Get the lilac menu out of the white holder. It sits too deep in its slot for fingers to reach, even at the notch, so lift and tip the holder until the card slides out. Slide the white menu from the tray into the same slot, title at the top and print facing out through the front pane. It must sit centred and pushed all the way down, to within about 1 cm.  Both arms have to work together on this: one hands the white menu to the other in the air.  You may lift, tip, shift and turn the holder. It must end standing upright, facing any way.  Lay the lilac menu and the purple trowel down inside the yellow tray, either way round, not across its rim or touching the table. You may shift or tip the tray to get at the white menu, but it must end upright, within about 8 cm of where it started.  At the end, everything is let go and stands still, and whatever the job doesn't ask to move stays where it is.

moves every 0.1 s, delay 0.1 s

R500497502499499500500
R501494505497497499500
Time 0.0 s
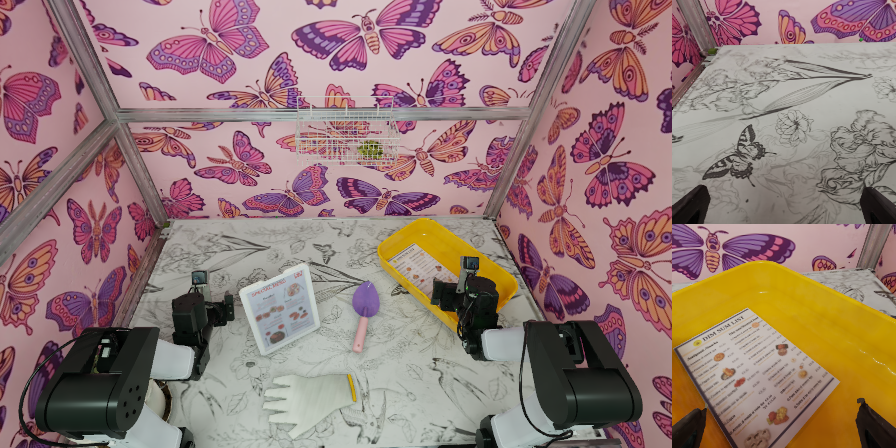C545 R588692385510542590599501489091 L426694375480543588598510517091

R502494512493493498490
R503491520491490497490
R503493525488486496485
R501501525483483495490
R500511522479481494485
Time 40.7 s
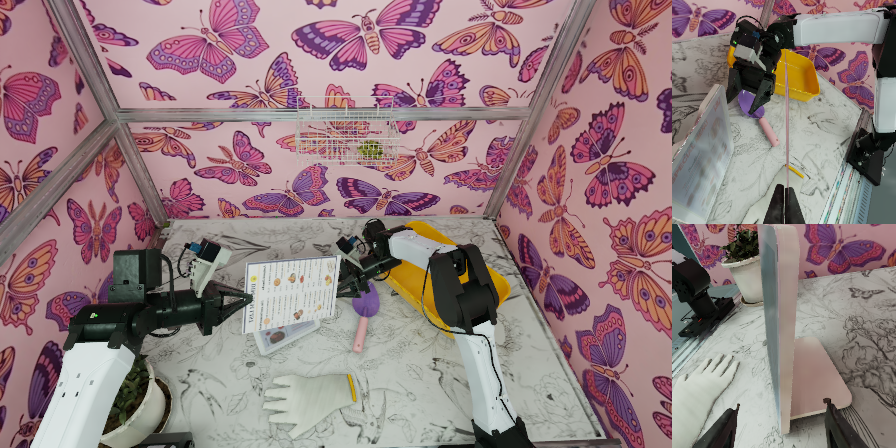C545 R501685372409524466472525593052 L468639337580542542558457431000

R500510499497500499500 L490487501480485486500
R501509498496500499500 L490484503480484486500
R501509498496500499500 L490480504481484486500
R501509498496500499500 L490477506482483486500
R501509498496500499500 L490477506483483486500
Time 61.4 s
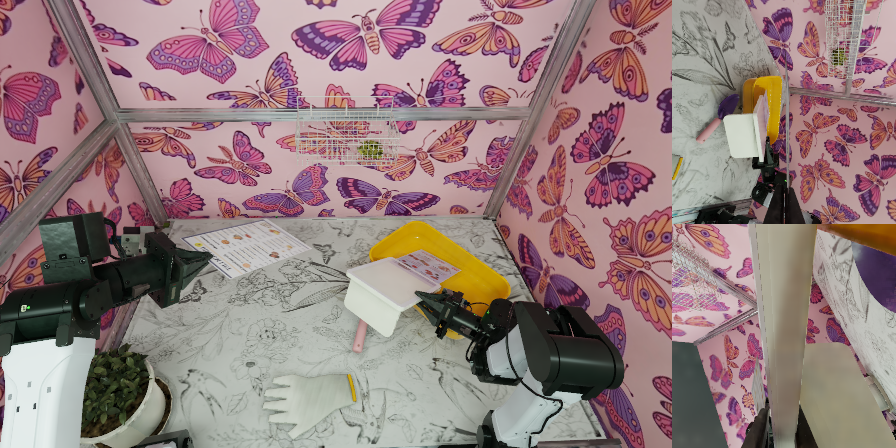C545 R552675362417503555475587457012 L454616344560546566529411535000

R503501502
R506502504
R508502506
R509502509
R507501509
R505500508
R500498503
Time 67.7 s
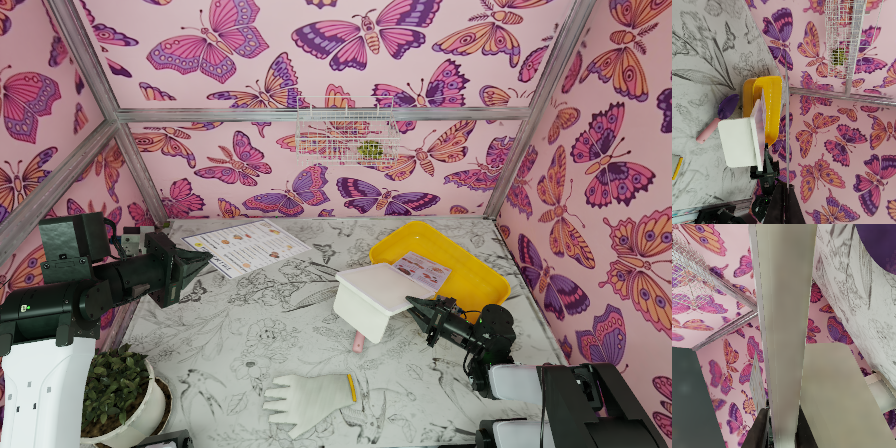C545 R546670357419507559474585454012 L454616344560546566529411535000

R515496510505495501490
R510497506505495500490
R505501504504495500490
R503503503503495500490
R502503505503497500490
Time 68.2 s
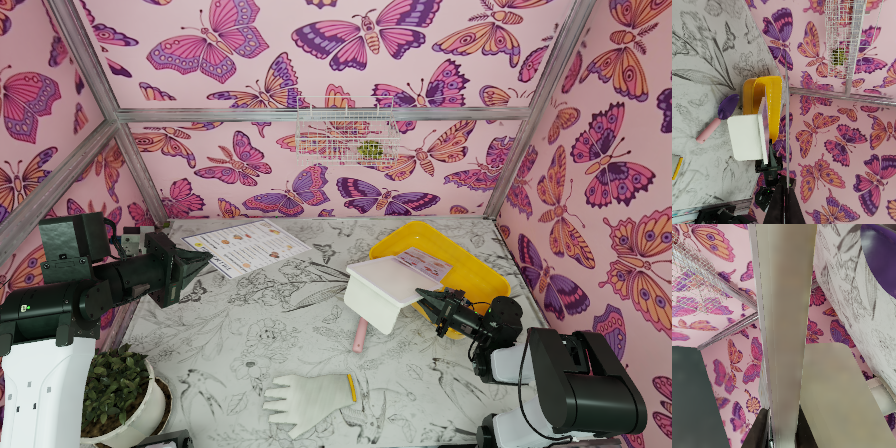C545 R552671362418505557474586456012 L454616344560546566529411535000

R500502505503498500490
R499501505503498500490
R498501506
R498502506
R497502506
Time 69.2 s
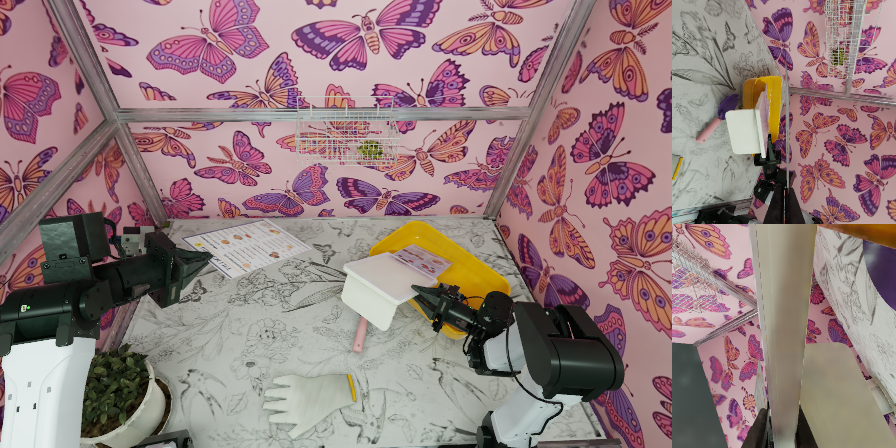C545 R551673366417504555475587457012 L454616344560546566529411535000

R501501502
R500501502
R500502501
R500502501
R500502501
R500502501
R500502501
R500502501
R500502501
R500502501
R498502504
R496501506
R494500508
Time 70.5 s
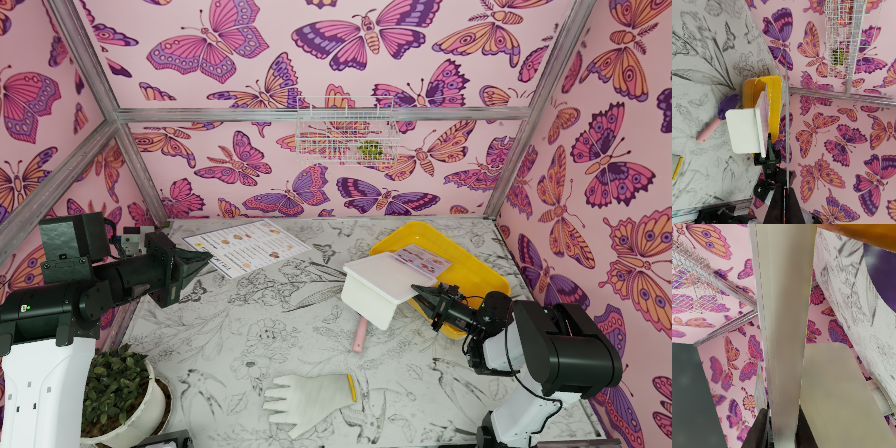C545 R550673366417504555475587457012 L454616344560546566529411535000

R493500509
R496501507
R497501507
R497501506
R496501506
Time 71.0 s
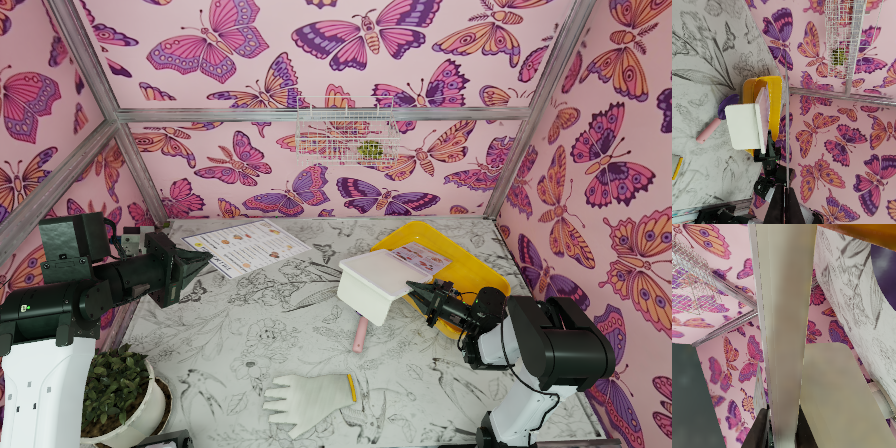C545 R548673369416503555476587458012 L454616344560546566529411535000

R496501506
R496502507
R497501506
R498502505
R500502502
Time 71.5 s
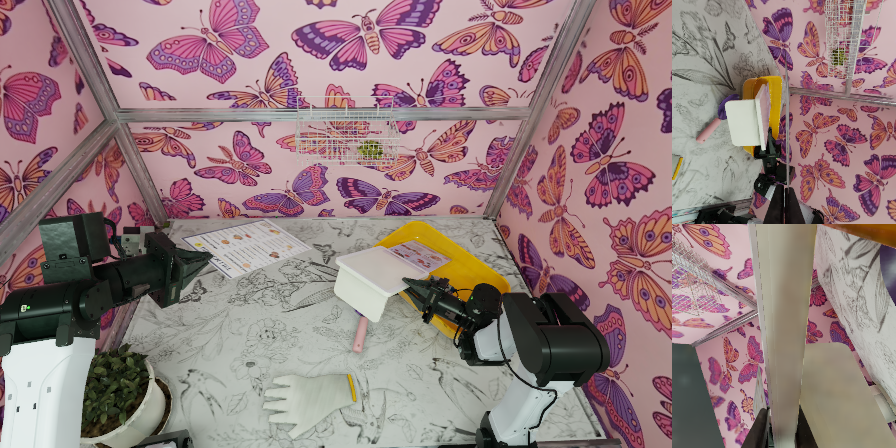C545 R546673371416503555476588458012 L454616344560546566529411535000

R500503501
R500502501
R500502501
R500502501
R500502501
R500502501
R500502501
R500502500
R500502500
R500502500
R500502500
R501498498
R501493497
R505490492
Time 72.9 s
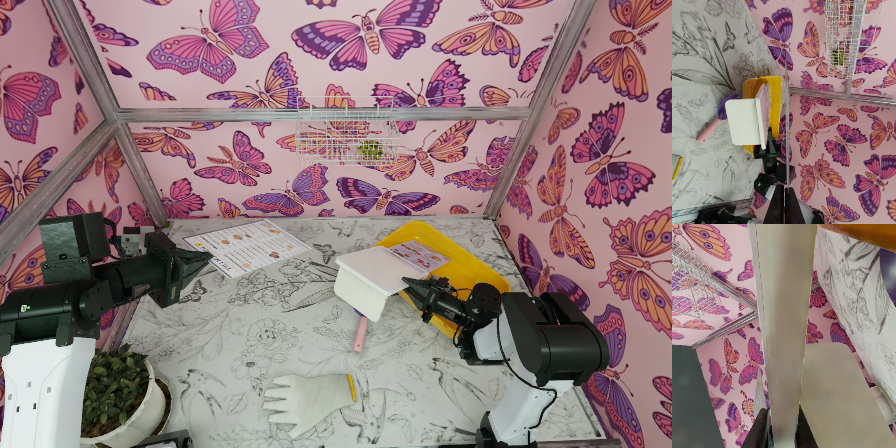C545 R546673371417503555475587458012 L454616344560546566529411535000

R509488487
R514491482
R517498478
R513503481
R510505483
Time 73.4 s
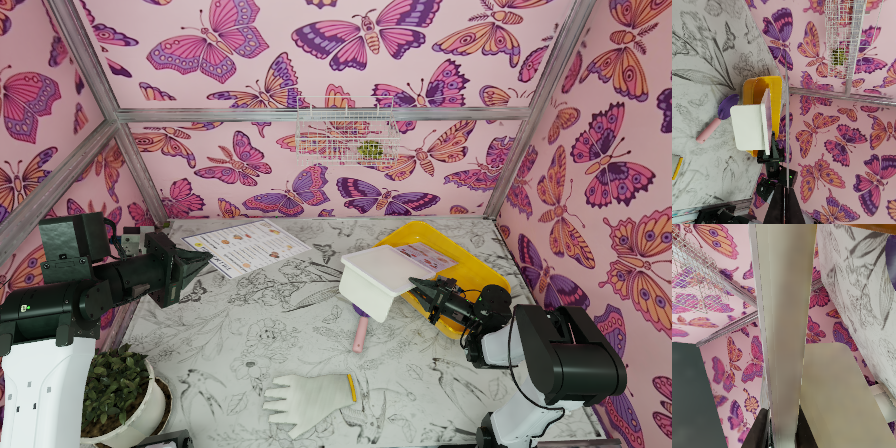C545 R550670368418503557475588459012 L454616344560546566529411535000

R507505484
R506504486
R504504489
R502505492
R502507493
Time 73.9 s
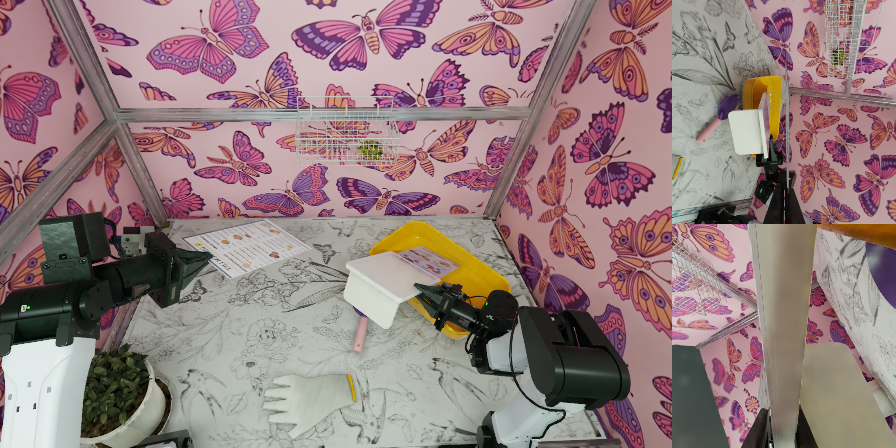C545 R552672366417504556475587457012 L454616344560546566529411535000

R502510494
R503509494
R503507494
R503505494
R503504494
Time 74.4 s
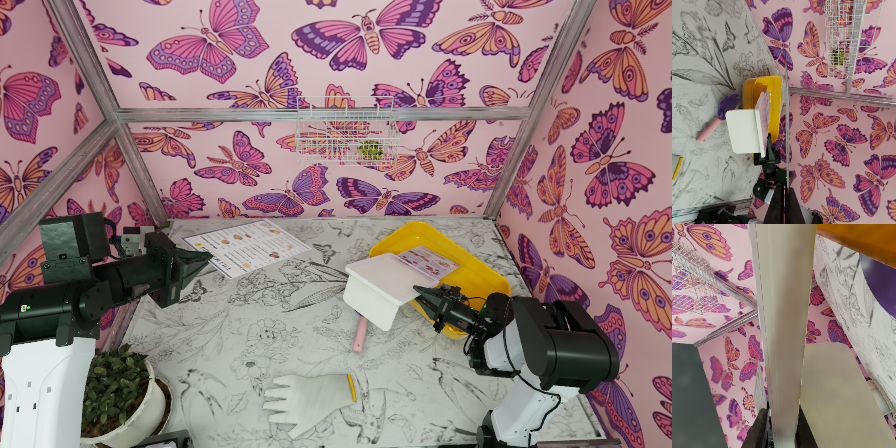C545 R552675366417503555475587458012 L454616344560546566529411535000

R503503494
R502503493
R502503493
R502503493
R502503494
R502503494
R502503494
R502503494
R502503494
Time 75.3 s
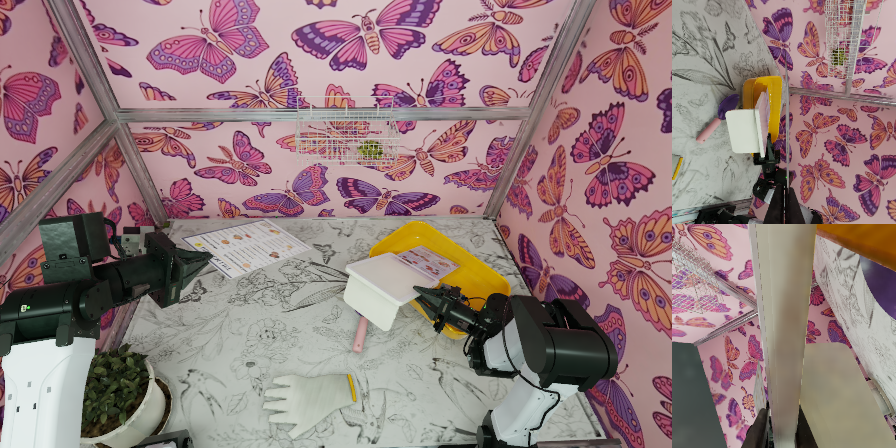C545 R552675366417503555475587458012 L454616344560546566529411535000

R502502494
R501502496
R500502498
R500501498
R500501499
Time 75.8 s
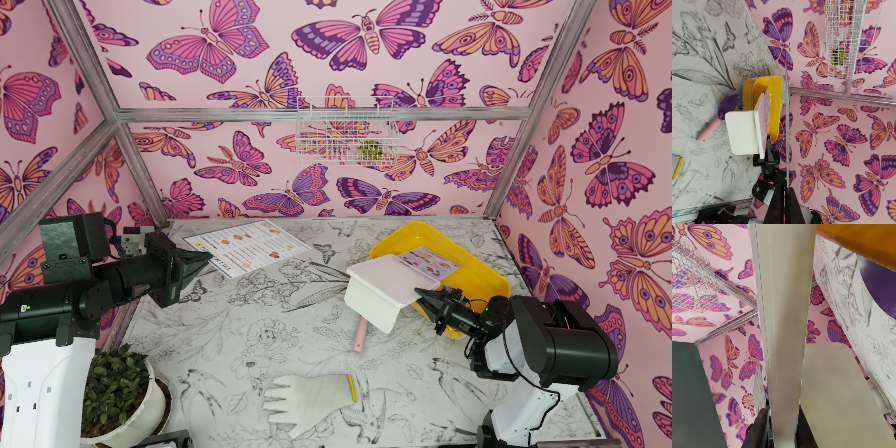C545 R553675365417503555475587458012 L454616344560546566529411535000

R500501498
R500501498
R500501499
R500501499
R500501499
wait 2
R498502501
R496502503
R494502506
R493502508
R491501508
R489500508
R489498505
R489497503
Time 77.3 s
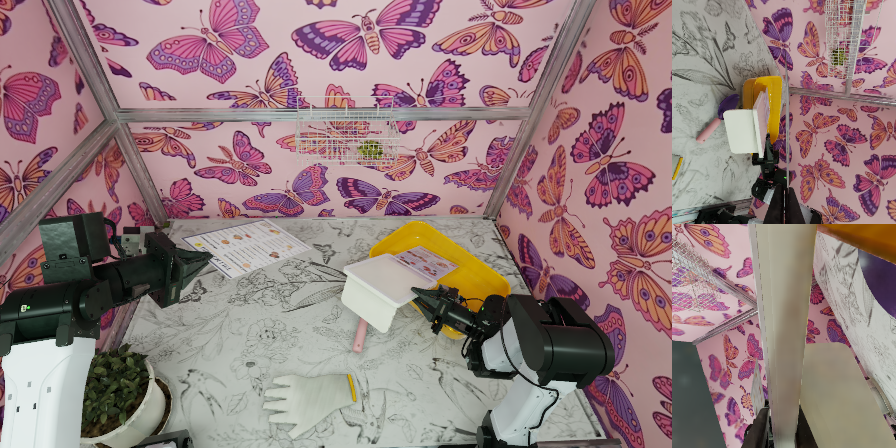C545 R550675365416503555476588458012 L454616344560546566529411535000

R490496501
R490494499
R489493497
R489493495
R489494495
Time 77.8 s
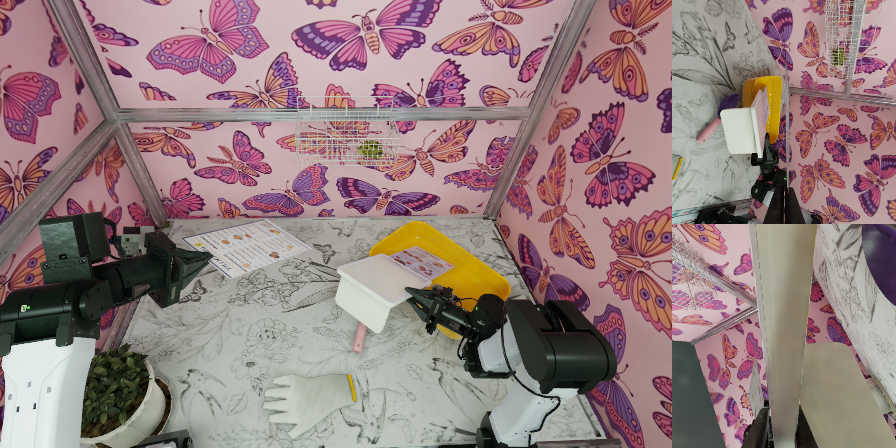C545 R546674364416503554476587457012 L454616344560546566529411535000

R490494496
R491493497
R491492497
R490491496
R490491495
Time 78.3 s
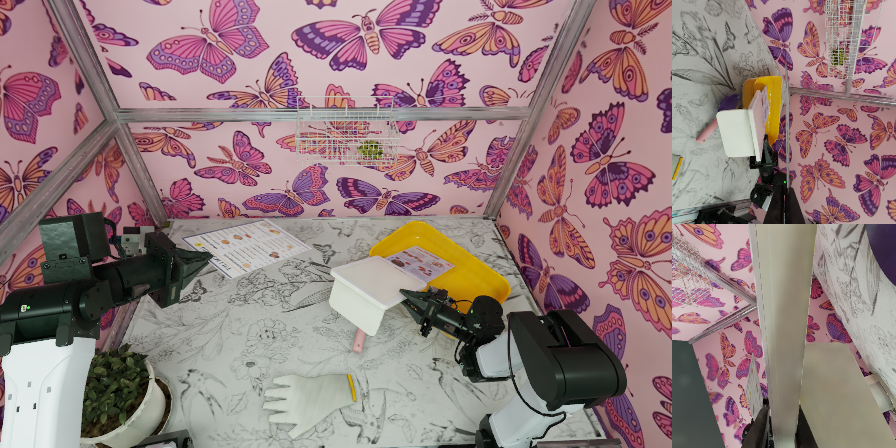C545 R543672362416504554476587457012 L454616344560546566529411535000

R488490493
R488488493
R488488493
R489488494
R493493498499503500490
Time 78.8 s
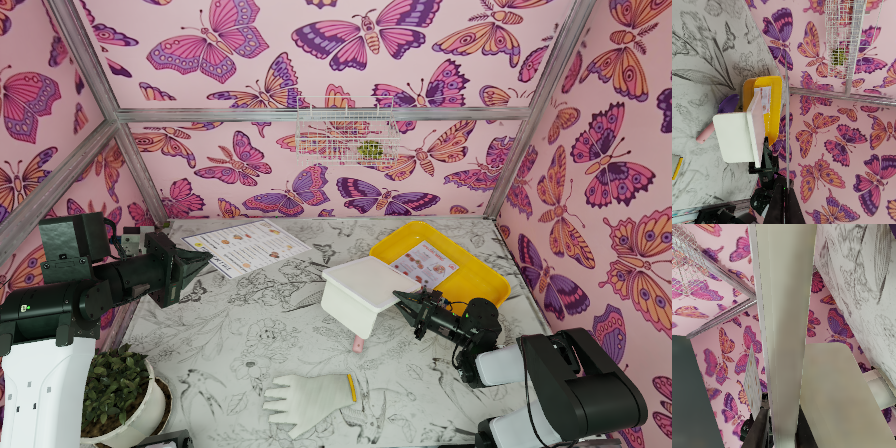C545 R538668358415503553476587457012 L454616344560546566529411535000

R497497500499503500490
R499499502499503500490
R500498502
R499496501
R498495501
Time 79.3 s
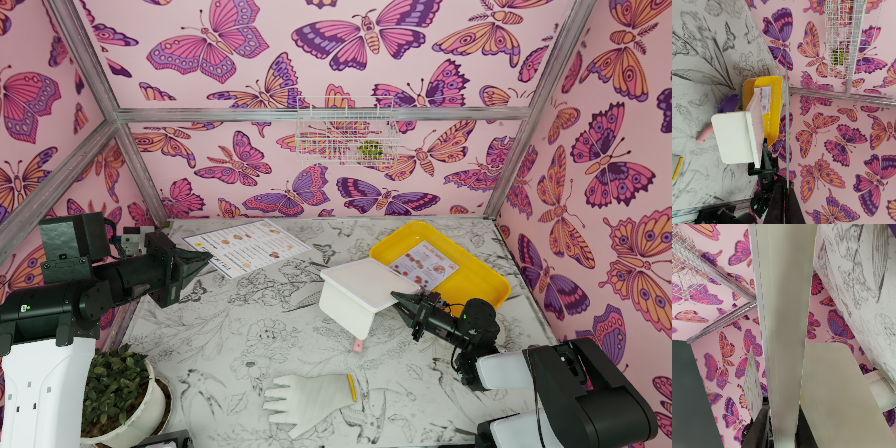C545 R537669358417505555476586455012 L454616344560546566529411535000

R498494500
R498494500
R498494500
R498494500
R498494500
R498494500
R498494500
R497494501505500498490
R496493501507500496490
R495493503513500491490
R494492505517500487490
